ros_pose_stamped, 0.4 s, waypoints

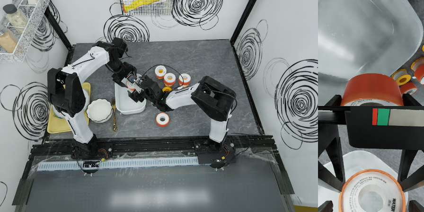R 311 88 118, 69 62 -38, 72 -64 25, 90. L 332 113 127, 3 -31 -95, 72 -65 23, 70. Camera -191 -21 841, 46 -2 -89, -4 -100 0
right_pose: {position: {x: 0.3107, y: 0.0882, z: 0.1185}, orientation: {x: -0.728, y: -0.402, z: -0.541, w: 0.126}}
right_gripper: {position: 0.0896}
left_pose: {position: {x: 0.3321, y: 0.1132, z: 0.1268}, orientation: {x: 0.907, y: 0.391, z: -0.049, w: 0.149}}
left_gripper: {position: 0.0697}

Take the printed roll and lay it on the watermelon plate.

right_pose: {position: {x: 0.2979, y: 0.0136, z: 0.1220}, orientation: {x: -0.767, y: -0.392, z: -0.492, w: 0.128}}
right_gripper: {position: 0.0900}
left_pose: {position: {x: 0.3391, y: 0.2043, z: 0.1325}, orientation: {x: 0.958, y: 0.257, z: -0.060, w: 0.107}}
left_gripper: {position: 0.0290}
